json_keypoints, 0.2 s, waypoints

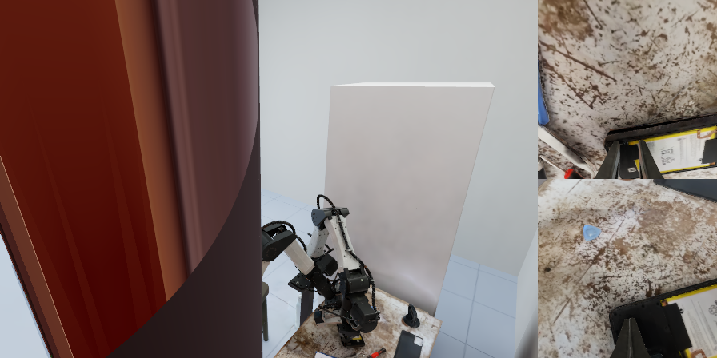R 217 157 23, 60 33 -73, 51 -86 2, 0. L 272 46 24, -2 2 -100, -53 85 3, 17. Camera 530 -649 874, -62 70 -36, 75 66 0
{"right": {"points": [145.0, 116.8, 109.9, 211.8, 165.5, 22.4, 221.9, 148.3, 22.8]}, "left": {"points": [274.9, 43.5, 143.7, 262.3, 61.5, 24.3, 282.2, 30.0, 23.3]}}

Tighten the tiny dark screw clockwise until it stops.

{"right": {"points": [152.2, 134.1, 132.8, 219.6, 184.7, 46.8, 229.8, 167.4, 46.9]}, "left": {"points": [275.9, 43.5, 189.5, 262.4, 60.8, 69.7, 286.2, 26.7, 69.3]}}
